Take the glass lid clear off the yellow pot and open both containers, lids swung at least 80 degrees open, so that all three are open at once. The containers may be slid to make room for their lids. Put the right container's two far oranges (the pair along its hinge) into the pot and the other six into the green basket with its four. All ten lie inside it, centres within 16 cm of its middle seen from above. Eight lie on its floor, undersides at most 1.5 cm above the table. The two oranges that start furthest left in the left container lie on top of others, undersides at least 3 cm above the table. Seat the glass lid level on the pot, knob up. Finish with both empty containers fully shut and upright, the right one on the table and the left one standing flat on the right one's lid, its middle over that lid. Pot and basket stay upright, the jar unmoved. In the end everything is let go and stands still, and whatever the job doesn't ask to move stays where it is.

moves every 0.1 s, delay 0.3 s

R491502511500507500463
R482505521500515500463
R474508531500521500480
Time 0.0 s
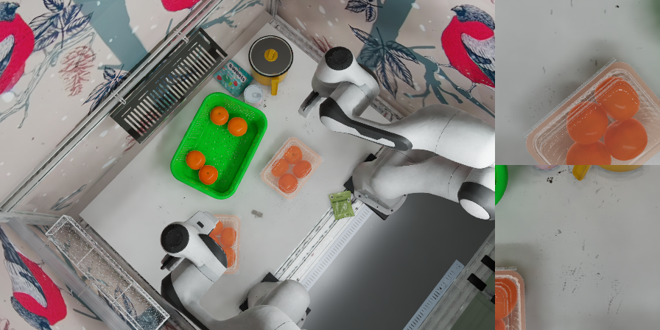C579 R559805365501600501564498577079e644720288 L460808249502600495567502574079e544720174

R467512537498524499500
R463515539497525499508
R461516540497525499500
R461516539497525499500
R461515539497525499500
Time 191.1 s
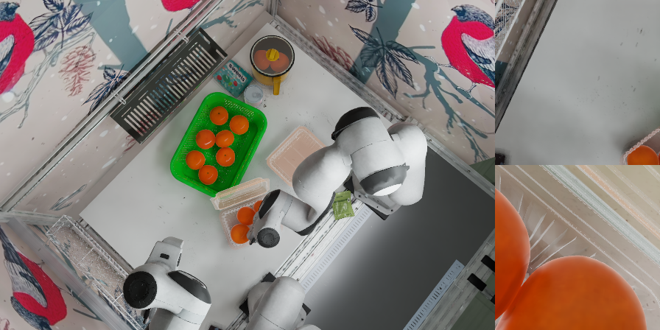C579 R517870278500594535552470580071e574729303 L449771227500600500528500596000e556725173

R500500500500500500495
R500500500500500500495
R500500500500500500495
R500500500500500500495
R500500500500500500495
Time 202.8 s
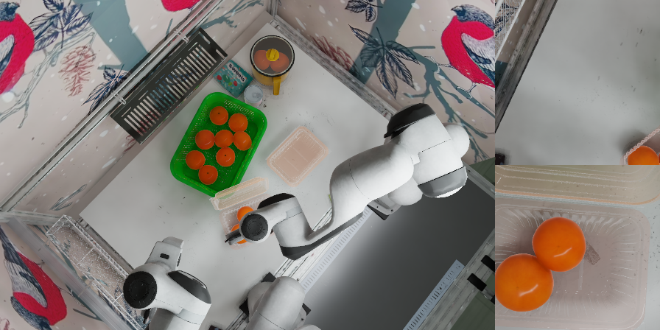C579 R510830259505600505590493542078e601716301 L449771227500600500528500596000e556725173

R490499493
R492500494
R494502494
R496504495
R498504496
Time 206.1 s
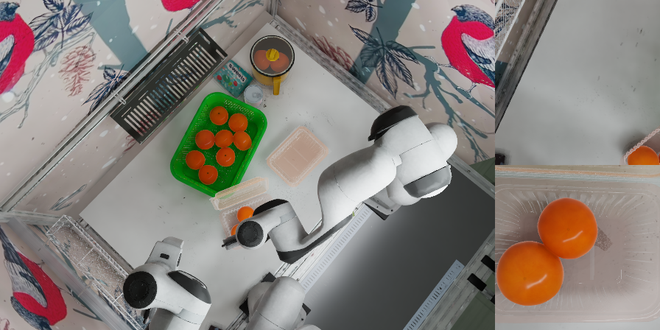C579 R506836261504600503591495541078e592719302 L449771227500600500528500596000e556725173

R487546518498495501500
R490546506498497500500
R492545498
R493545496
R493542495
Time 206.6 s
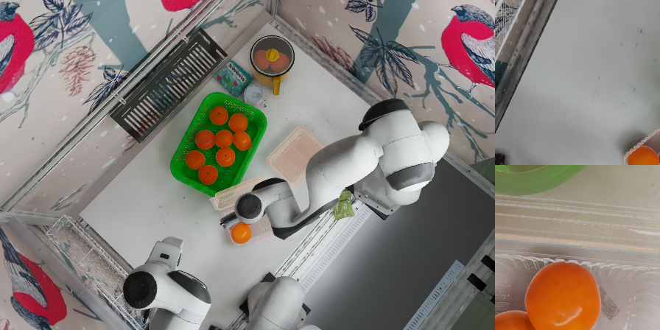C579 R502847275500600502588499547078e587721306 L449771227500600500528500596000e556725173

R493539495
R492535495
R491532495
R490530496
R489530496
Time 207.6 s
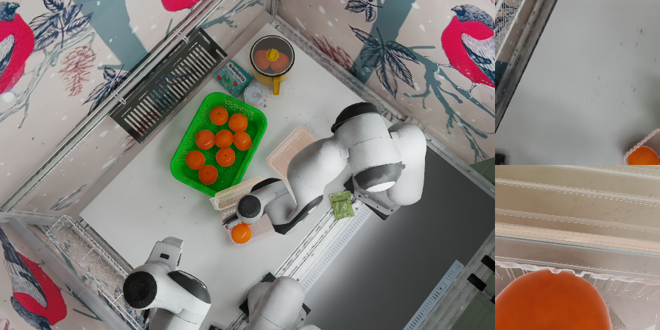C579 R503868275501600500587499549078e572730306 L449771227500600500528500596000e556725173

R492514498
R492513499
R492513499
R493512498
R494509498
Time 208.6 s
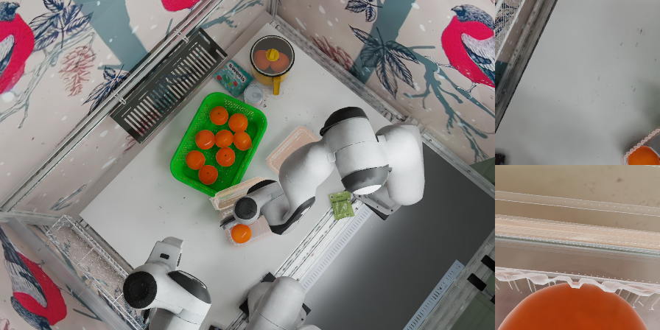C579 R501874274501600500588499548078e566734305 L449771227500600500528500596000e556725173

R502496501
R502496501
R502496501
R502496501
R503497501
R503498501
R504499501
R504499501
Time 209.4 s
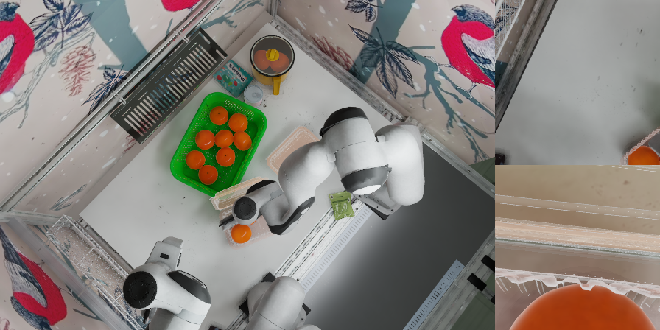C579 R500873274500600500588500548078e566734305 L449771227500600500528500596000e556725173

R503500500
hold
hold
hold
hold
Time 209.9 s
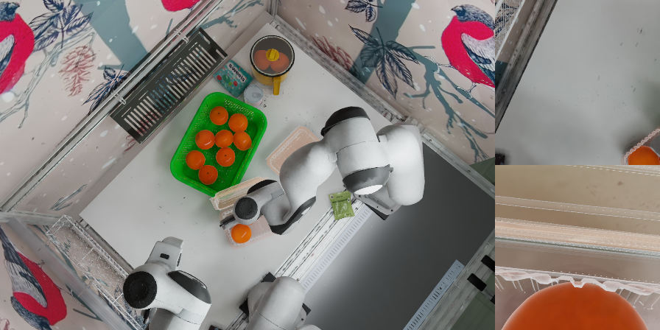C579 R501873274500600500588500548078e567734305 L449771227500600500528500596000e556725173

R499500500500500500495
R499500500500500500495
R499500500500500500495
R499500500500500500495
R499500500500500500495
R499500500500500500495
R499500500500500500495
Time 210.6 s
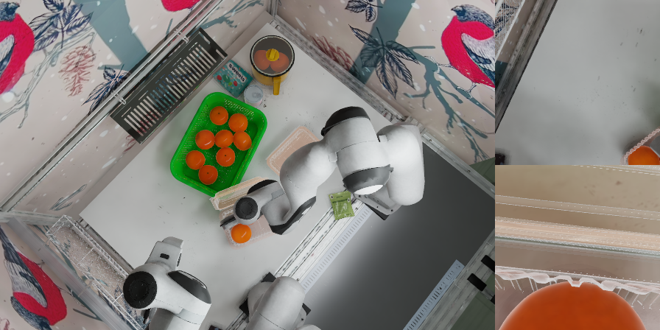C579 R501873274500600500588500548067e567734305 L449771227500600500528500596000e556725173

R499500500500500500495
R499500500500500500495
R499500500500500500495
R499500500500500500495
R499500500500500500507
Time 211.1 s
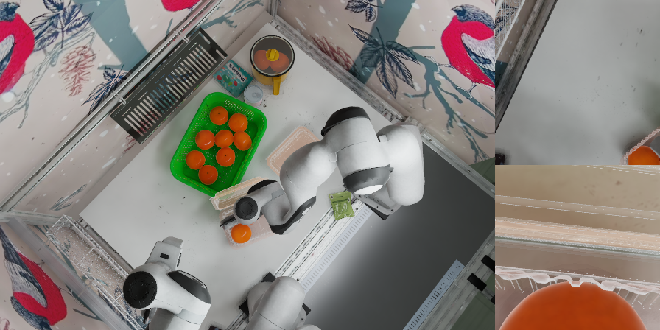C579 R501873274500600500588500548064e567734305 L449771227500600500528500596000e556725173

R499488500
R499476500
R500465500
R501458500
R503450502
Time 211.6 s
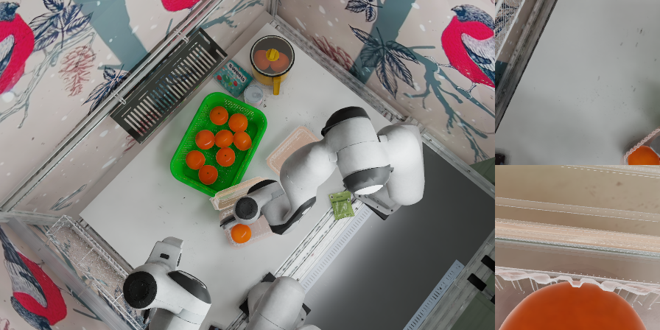C579 R500872274500600500588500548064e568733305 L449771227500600500528500596000e556725173

R505446506
R506437511498497499500
R507430515498497499500
R507424517499496499500
R507422517499496499500
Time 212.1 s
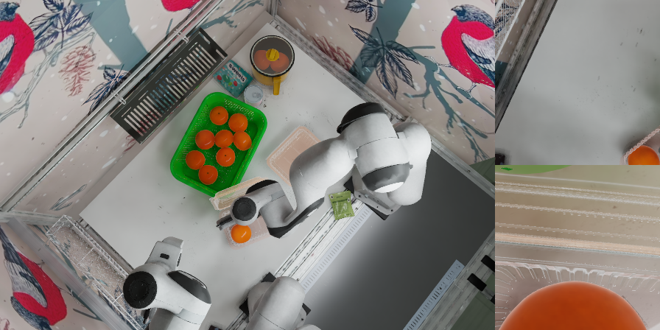C579 R498856274499600501588500547064e578726305 L449771227500600500528500596000e556725173

R506422516499496499500
R505423514498497499500
R502426515498497499500
R499429516497496499500
R496442526497496499500
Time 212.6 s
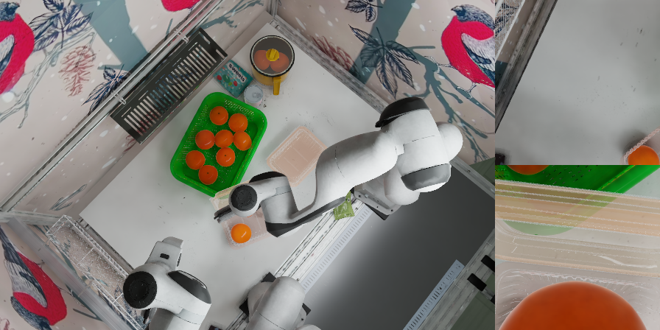C579 R499825280499600502588499548064e599717305 L449771227500600500528500596000e556725173

R493453535497496499500
R489472549496496499500
R486487559496496498500
R485504564495496498500
R485517564496496498500
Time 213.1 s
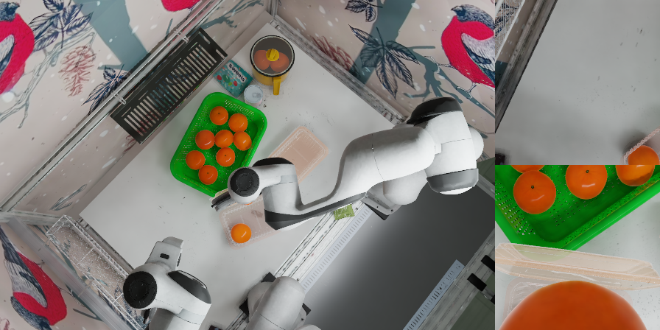C579 R498803289498600504587499550064e611714304 L449771227500600500528500596000e556725173

R484533559496496498500
R481546553496496499500
R480559549497495499500
R481568547498495499500
R483572547499495500500
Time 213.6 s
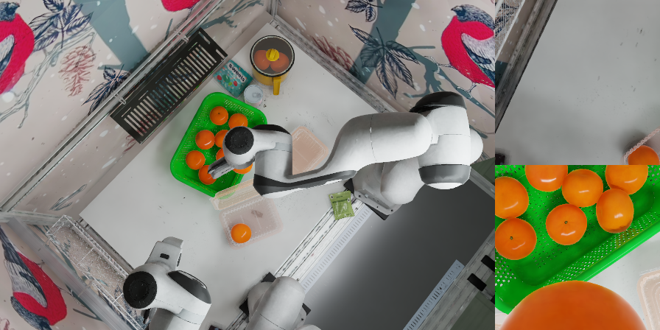C579 R495803313499600502586499551064e609714308 L449771227500600500528500596000e556725173

R484572547499495500500
R485570545499495500500
R486568544499495500500
R487562533499495500500
R488557522499496501500
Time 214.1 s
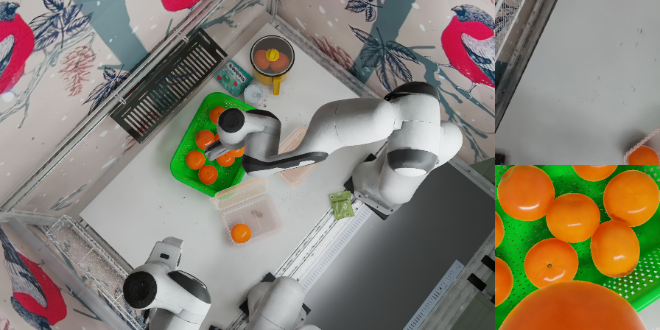C579 R489828332500600501585499552064e593719316 L449771227500600500528500596000e556725173

R488546512499496501500
R490538506499497501500
R491531504499497501500
R492527505500497501500
R493526505
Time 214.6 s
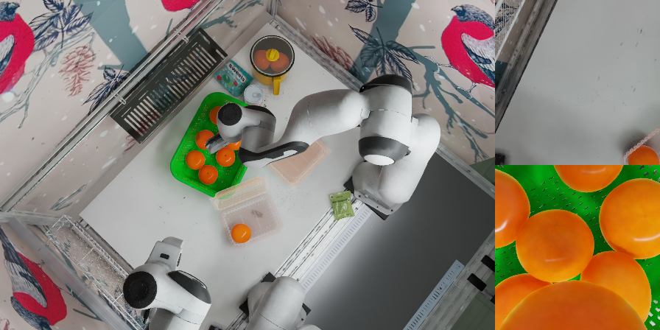C579 R488845340501600500584499554064e582724322 L449771227500600500528500596000e556725173

R493526505
R493527505
R493528504
R493523504
R493518503
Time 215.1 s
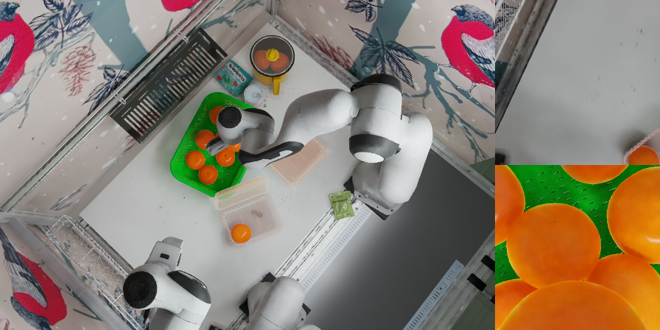C579 R488853340500600500584499555064e577727324 L449771227500600500528500596000e556725173

R493512503
R493509503
R494508503
R494508503
R495508503
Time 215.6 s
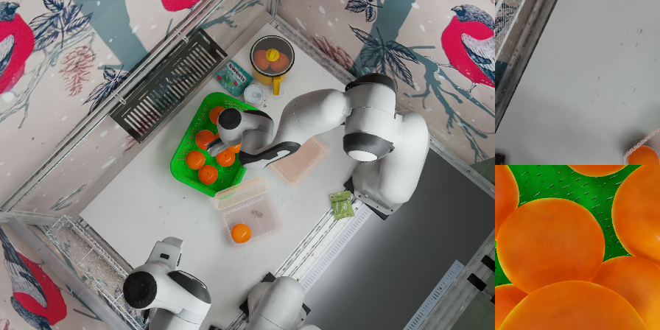C579 R488857340500600500583500555064e575729325 L449771227500600500528500596000e556725173

R496507502
R498505502
R500503501
hold
hold
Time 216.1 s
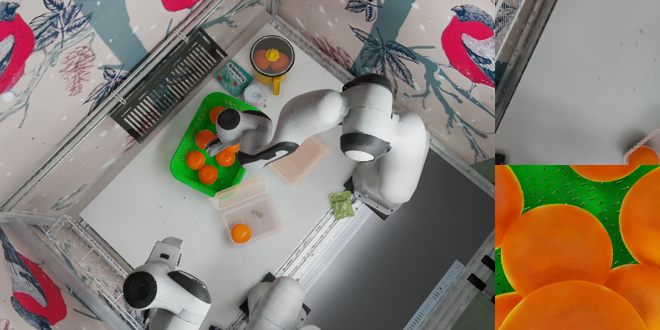C579 R486859340500600500583500555064e573731325 L449771227500600500528500596000e556725173

hold
hold
hold
hold
hold
hold
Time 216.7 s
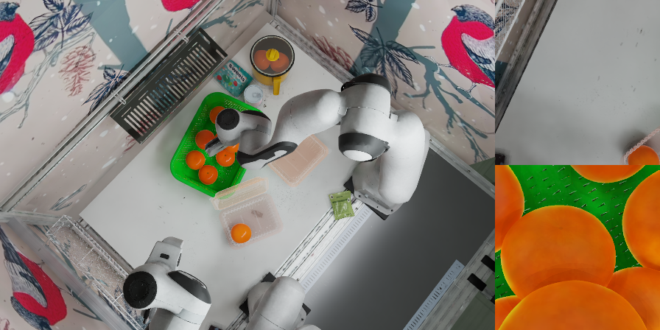C579 R486860341500600500583500556064e573731325 L449771227500600500528500596000e556725173

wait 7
R501499500499500500514
R501499500499500500514
R501499500499500500510
R500498500
R499498500
R499498500
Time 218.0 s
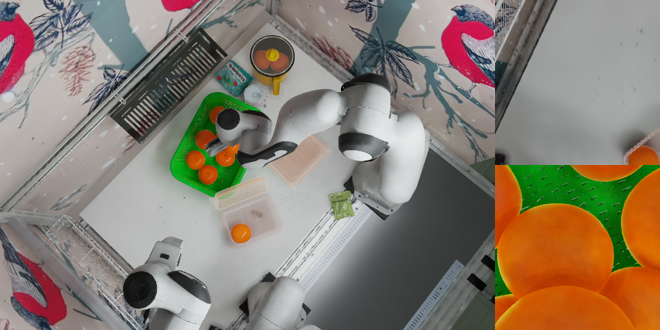C579 R486860341500600500583500556078e573731325 L449771227500600500528500596000e556725173

R499498499
R499498499
R499484498
R499470498
R501457495
R503449492
R509446478500497498500
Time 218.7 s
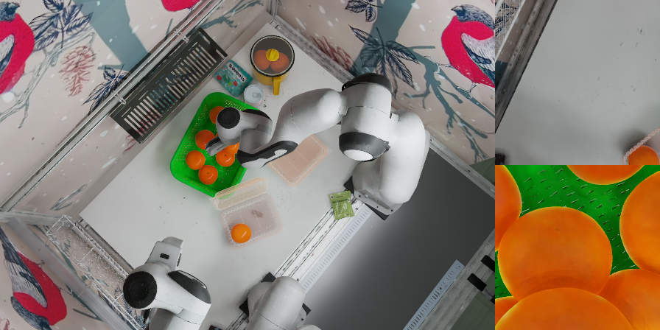C579 R486858341499600500583501556078e574730325 L449771227500600500528500596000e556725173

R514446465500494498500
R519448453500492497500
R522448446501491497500
R523448444501491497500
R523448444501491498500
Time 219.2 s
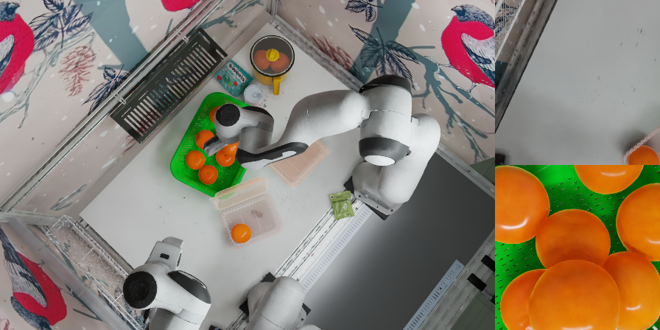C579 R487838334500600499580501560078e585722319 L449771227500600500528500596000e556725173

R523449445501491498500
R523450446501491498500
R523459444500491498500
R523467441500491498500
R524482437500491498500
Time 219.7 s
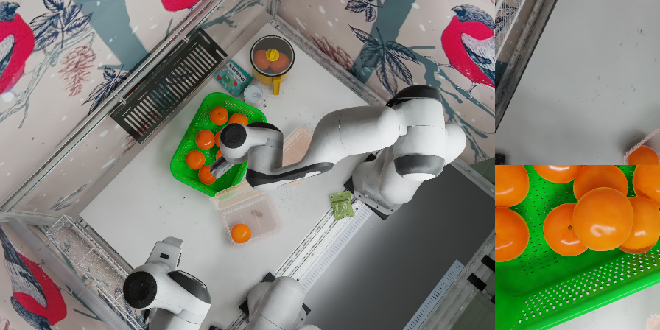C579 R493821316502600500573499568078e599716311 L449771227500600500528500596000e556725173

R525493434501491497500
R525508434501492497500
R525519435501493497500
R523530438501494498500
R520538440501494499500
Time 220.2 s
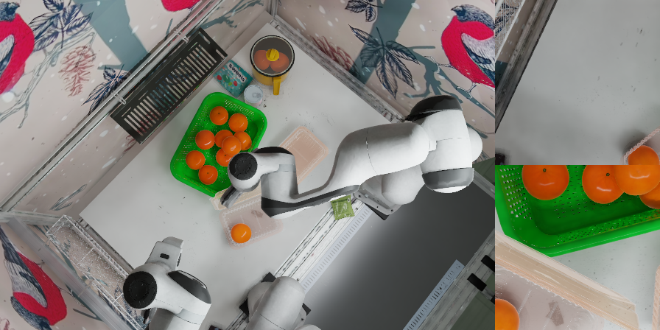C579 R501811292503600500563498577078e610714304 L449771227500600500528500596000e556725173

R517544440501494499500
R515548440500494498500
R507537457500496498500
R500525474
R494513490
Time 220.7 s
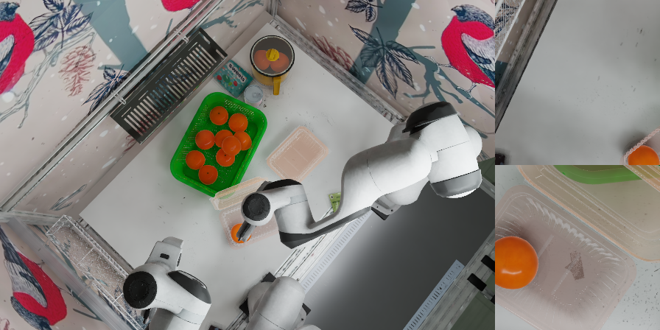C579 R511821270506600502553496584078e610714301 L449771227500600500528500596000e556725173

R491506497
R491503498502502502500
R491502498502502502500
R492502497
R494503496
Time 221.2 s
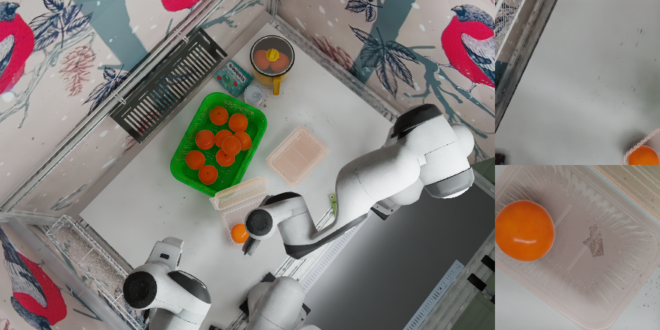C579 R514828262508600501550496586078e605715301 L449771227500600500528500596000e556725173

R496503496
R498502497
hold
hold
R501498500
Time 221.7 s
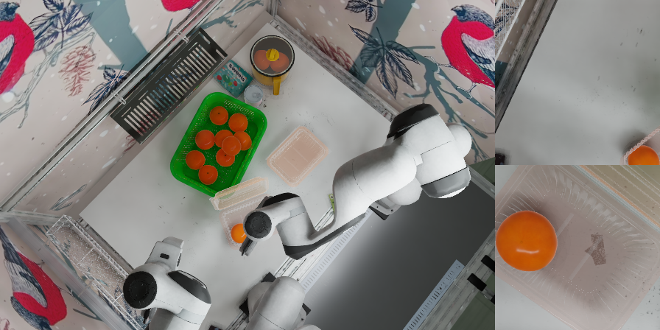C579 R512829261506600502552495585078e603716301 L449771227500600500528500596000e556725173

R501498501
R501498501
R501498501
R501498501
R501498501
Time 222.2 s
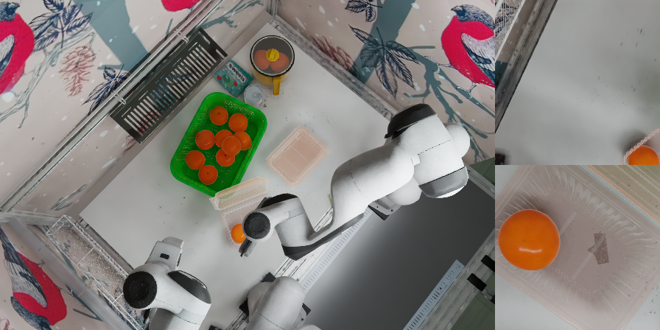C579 R512829261506600502552495586078e602716301 L449771227500600500528500596000e556725173

R501498501
R501498501
R501498501
R502498501
R502499501
R502499501
R502499501
R502500501
R502501501
R502501501
R502501501
R493514504495500504500
R484526507489500509500
R476537509484500512500
R473546511480500513500
